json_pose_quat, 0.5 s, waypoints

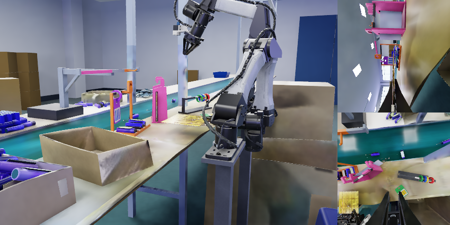R 300 -261 299, 49 -5 -87, -11 -99 -1, 20. L 114 33 52, 100 3 -1, -1 -4 -100, 1. Camera -165 1025 258, 39 -90 -18, -92 -39 0
{"right": {"position": [0.300, -0.261, 0.299], "rotation": [0.010, 0.966, -0.052, 0.253], "gripper": 0.020}, "left": {"position": [0.114, 0.033, 0.052], "rotation": [0.495, -0.523, 0.483, -0.499], "gripper": 0.001}}

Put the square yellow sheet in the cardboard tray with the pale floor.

{"right": {"gripper": 0.019}, "left": {"position": [0.132, 0.026, 0.110], "rotation": [0.356, -0.708, 0.307, -0.527], "gripper": 0.000}}
